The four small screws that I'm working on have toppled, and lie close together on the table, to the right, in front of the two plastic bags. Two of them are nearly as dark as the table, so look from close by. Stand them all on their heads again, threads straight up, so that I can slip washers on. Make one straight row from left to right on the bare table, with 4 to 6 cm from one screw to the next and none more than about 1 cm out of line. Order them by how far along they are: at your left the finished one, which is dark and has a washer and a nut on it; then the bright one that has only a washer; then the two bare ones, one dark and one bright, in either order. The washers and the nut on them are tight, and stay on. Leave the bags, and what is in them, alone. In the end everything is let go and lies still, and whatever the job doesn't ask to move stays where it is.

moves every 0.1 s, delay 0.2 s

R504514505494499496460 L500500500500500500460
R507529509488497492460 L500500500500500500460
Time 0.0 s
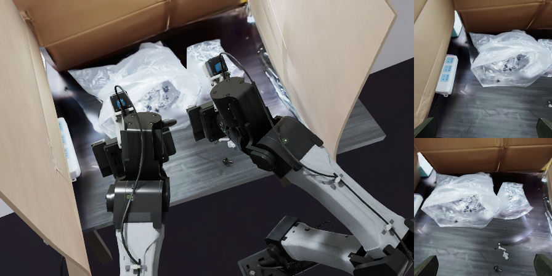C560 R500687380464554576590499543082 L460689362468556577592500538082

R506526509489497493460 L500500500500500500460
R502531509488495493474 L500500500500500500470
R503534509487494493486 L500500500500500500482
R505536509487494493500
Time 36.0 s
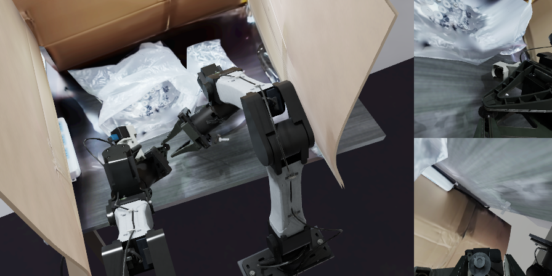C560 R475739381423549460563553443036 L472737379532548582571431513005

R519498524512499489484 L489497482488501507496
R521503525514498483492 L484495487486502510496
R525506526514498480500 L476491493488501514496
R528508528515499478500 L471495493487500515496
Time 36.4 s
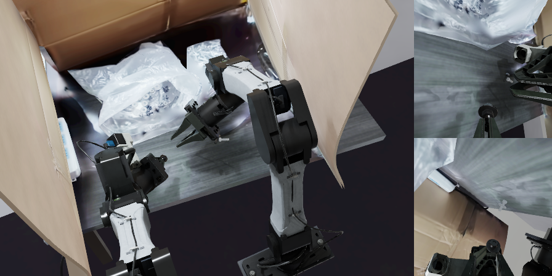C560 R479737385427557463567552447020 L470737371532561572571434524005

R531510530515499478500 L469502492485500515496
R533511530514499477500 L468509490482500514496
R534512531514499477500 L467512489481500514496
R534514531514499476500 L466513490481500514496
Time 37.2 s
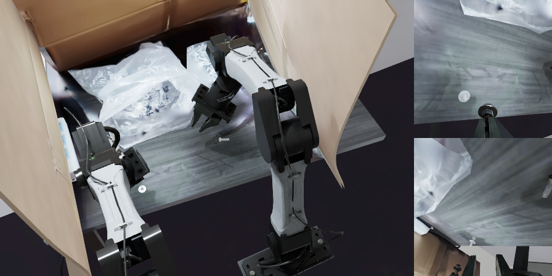C560 R494743399461590482588530462020 L455739364515591538582467546005

R528523525511500475500 L476522491479499513496
R522520519508501480500 L482517492484500510496
R518522513506501481500 L486516494485500509496
R515523509506501482500 L490515494485500508496
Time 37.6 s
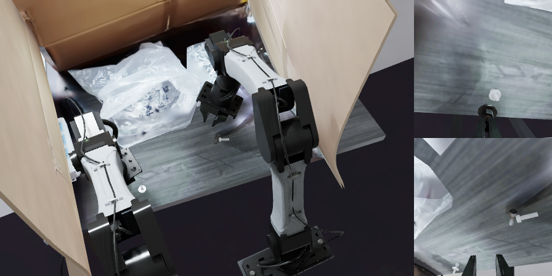C560 R500746404477597493592519466020 L450744362506597521584483552005

R515525505504501482500 L491516495485499508496
R514521501501502485500 L493513495489498506496
R513519502500502489500 L493511496493498504496
R511519501499502492500 L495511497496498503496
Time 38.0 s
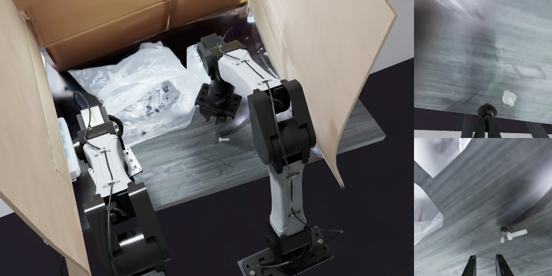C560 R502749406489599500594511468020 L449747361501600509585494552005

R509520499498502494500 L496513497497499501496
R508520498498502494500 L497516497497499501496
R507520498498501495500 L499518494496499500496
R507517498497501495500 L500518491495499500496
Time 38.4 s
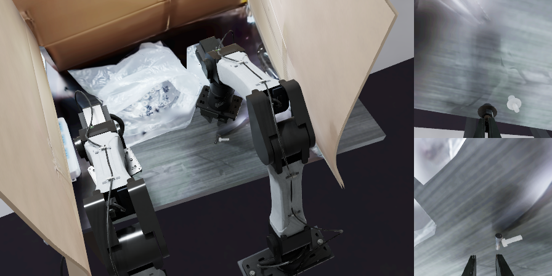C560 R503751406491600502594509467020 L447748363498599510585496553005

R506515499497501495500 L501517489494499499496
R506513500497501495500 L502517487493499499496
R506513500497501495500 L502516487493499499496
R506513500498501495500 L501516488494499499496
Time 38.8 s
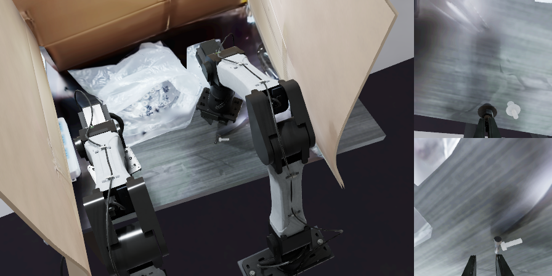C560 R503752406492600502594509467020 L447748364498599511585496553005

R506512500498501496500 L501515488494500499496
R505510500498501496500 L501513490495500499496
R503506500 L500507494
R502503500 L500503497
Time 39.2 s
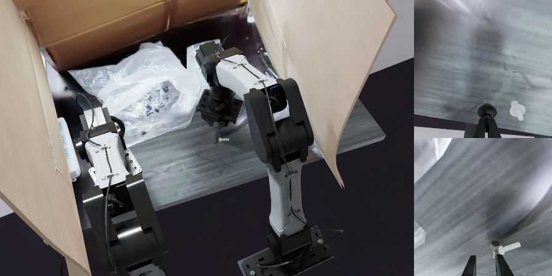C560 R504755406494600500594505467020 L447751361499600507585497553005

hold
hold
hold
hold
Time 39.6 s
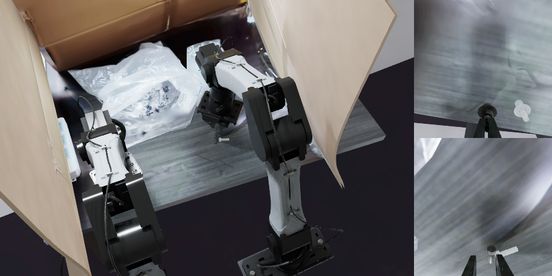C560 R505756406496600499594503466020 L447752360499600506585498553005

R500501499499499500500 L499506498497500500496
R501502498 L499512496495500500496
R501502498 L499511496495500500496
R501506497497498499500 L499509497496500500496
R502510496496498499500 L499506498497500500496
R501509497497499499500 L500505498
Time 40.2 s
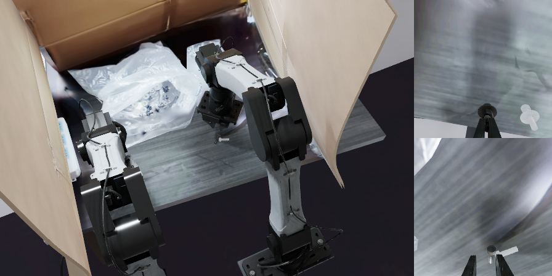C560 R505756406496600499594503466020 L447755359499600501585500553005

R501508497497499499500 L500504499
R501507498 L500503499499500499496
R501509497497499499500 L500504498
R501508497497498499500 L501503499498500499496
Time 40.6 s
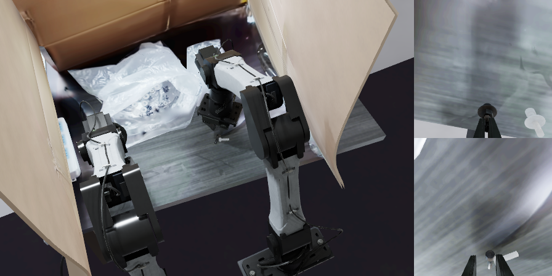C560 R505759405497600496594501466020 L447757359499600499585501553005

R501507497497498499500 L502503499
R501507498 L501503499
R501505498 L501503499
R501503499 L501503499
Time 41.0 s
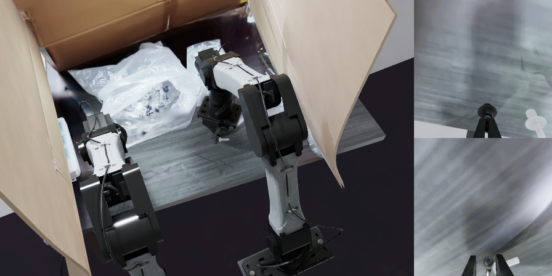C560 R505761405498600494594499466020 L447757359499600499585501553005

R501502498 L501502499
R501502498 L501502499
R500502499 L501502499
R500502499 L500502499
R500502499 L500503499
L500502500
L501502500
L501502500
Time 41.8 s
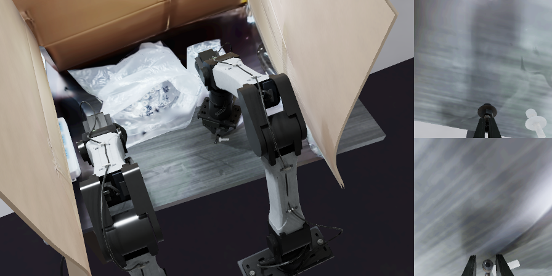C560 R505761405499600493595499467020 L447757359499600499585501553005

R500501498499500500500 L500501500
R500501497 L500500500
R500501497 L500500501499500500532
R500501497 L500500501499500500532
R500501497 L500499501500500500520
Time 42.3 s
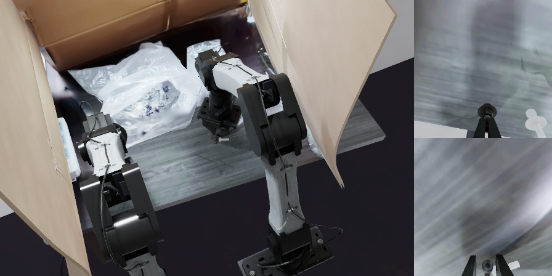C560 R505761404499600493595499468020 L447758359500600498585501553016

R500500498 L499495502
R500500498 L499495503
R500500498 L499495503
R500500498499501500480 L498486505505500502500
R500500498499501500480 L497477508509500503500
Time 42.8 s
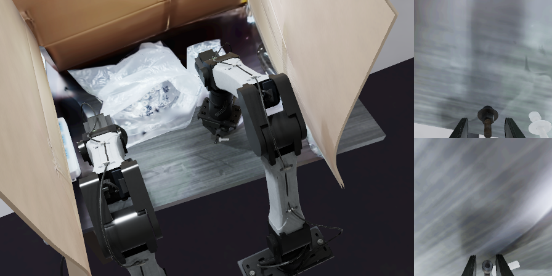C560 R506762404499600493595499468020 L447759358500600497585502553035

R500500499499501500493 L496466511513500505500
R500500500499500500493 L495460512515500506500
R498489503503500502493 L498464510516500498488
R497478507507500504493 L501469508517500491488
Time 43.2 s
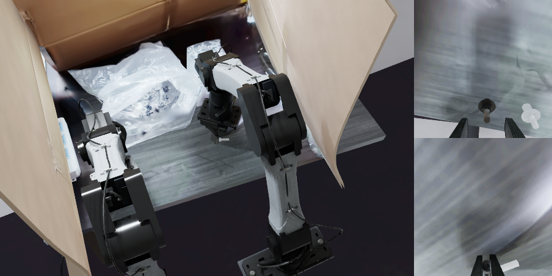C560 R506762404499600492595498468008 L447750360496600507585499553033

R494469506502503509493 L509473510518502484494
R492461505496507514493 L516473512519503481500
R481458503493509519493 L524473515520505479500
R475459505494512522493 L528473517522505479500
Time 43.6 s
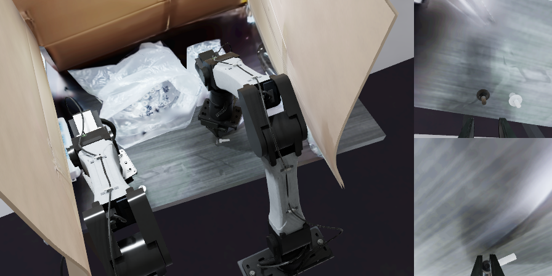C560 R505758401497599486594498467008 L447744361506598519583485554024

R467466495491512522493 L531474518522505478500
R462470489489513523493 L533476518522504478500
R460472487489514523493 L534480515520504477500
R459473484488514523493 L535482514519503476500
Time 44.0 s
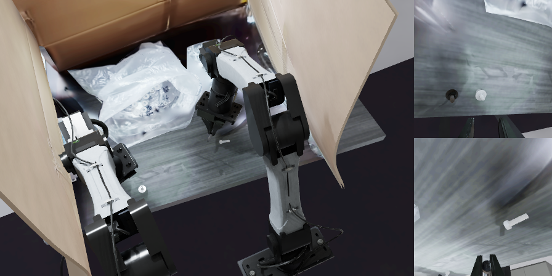C560 R499750398479595476590509457008 L454738366524590538579460546024

R459475481487513523493 L535483514519503476500
R460477477486512522493 L534484513518502476500
R469479483490510517493 L528486507513502481500
R472478488492509516493 L524489505511502482500
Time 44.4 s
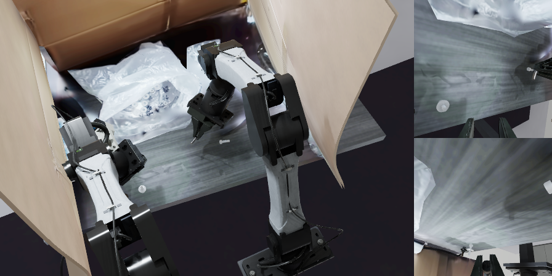C560 R488748390457583464580517443008 L462734372542573554569436534024

R475478490494509516493 L520491505512502483500
R477480490494508515493 L518493504511503484500
R480480492495507513493 L516494501508503485500
R482481494496506513493 L513495501505502489500
